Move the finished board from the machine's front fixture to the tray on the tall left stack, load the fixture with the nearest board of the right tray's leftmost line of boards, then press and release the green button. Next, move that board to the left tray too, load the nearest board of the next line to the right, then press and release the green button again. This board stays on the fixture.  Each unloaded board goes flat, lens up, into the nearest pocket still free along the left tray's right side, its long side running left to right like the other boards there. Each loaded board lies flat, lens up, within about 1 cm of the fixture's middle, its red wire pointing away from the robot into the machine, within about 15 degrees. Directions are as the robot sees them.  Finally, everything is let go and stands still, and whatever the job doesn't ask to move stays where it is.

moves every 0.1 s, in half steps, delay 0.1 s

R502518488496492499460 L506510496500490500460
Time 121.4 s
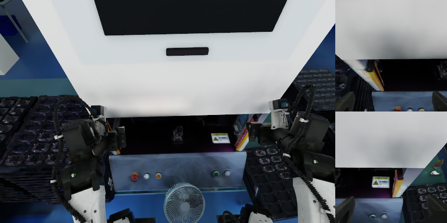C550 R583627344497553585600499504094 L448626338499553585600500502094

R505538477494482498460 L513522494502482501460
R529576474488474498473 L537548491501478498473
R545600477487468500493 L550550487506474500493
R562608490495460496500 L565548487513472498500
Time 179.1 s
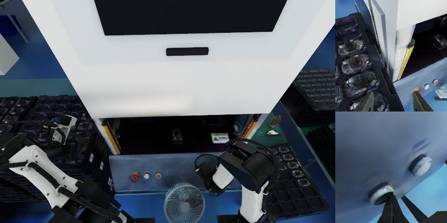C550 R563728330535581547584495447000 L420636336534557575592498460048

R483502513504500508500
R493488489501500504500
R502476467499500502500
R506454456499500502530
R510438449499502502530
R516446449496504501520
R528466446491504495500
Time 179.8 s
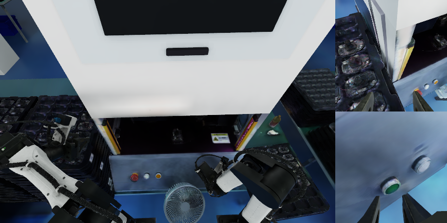C550 R559718330528579555585506448030 L420636336534557575592498460048

R536492446484504491500
R535506450485504489500
R530510457485504489500
R527510462488504492500
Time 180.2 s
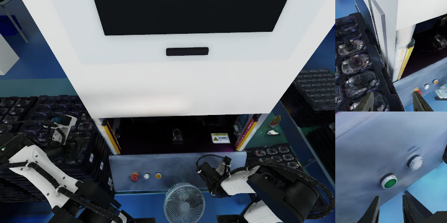C550 R561715328529580553585504447030 L420636336534557575592498460048

R524508466490502493500
R521508469492502493500
R519506474492502493500
R514502483495502496500
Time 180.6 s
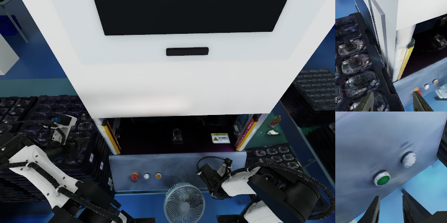C550 R562716324531581550585500447030 L420636336534557575592498460048

R509500492
R504500495
hold
hold
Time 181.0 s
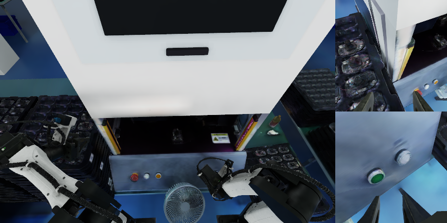C550 R563716323532581549584499446030 L420636336534557575592498460048

hold
hold
hold
hold
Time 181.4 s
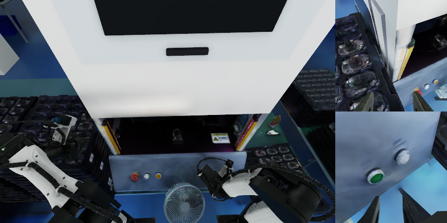C550 R564716323532581549584499446030 L420636336534557575592498460048

hold
hold
hold
hold
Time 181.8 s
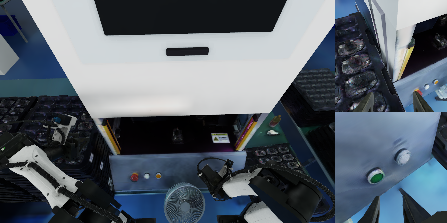C550 R563716323532581549584499446030 L420636336534557575592498460048

hold
hold
hold
hold
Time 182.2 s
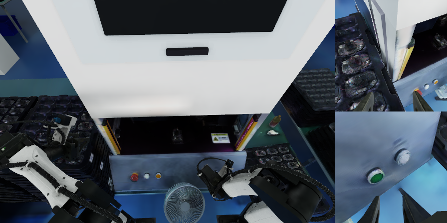C550 R563716323532581549584499446030 L420636336534557575592498460048

done
